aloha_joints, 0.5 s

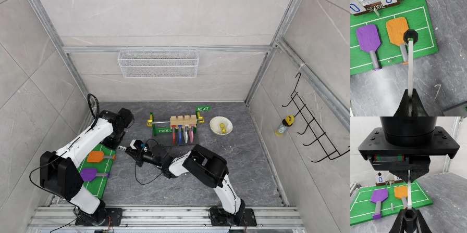R joints 58 122 57 64 -15 0, 265 190 152, 31 95 0, 95 -31 0, 17. L joints -21 93 81 -79 -25 -93, 292 272 169, 13 40 -91, 95 -31 0, 4. Camera -128 -44 890, 64 0 -77, 0 -100 0
[-0.363, 1.627, 1.412, -1.383, -0.437, -1.630, 0.05, 1.007, 2.121, 0.996, 1.124, -0.257, 0.001, 0.18]

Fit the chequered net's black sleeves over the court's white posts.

[-0.362, 1.632, 1.441, -1.400, -0.431, -1.625, 0.00, 1.003, 2.118, 0.998, 1.113, -0.264, 0.003, 0.47]
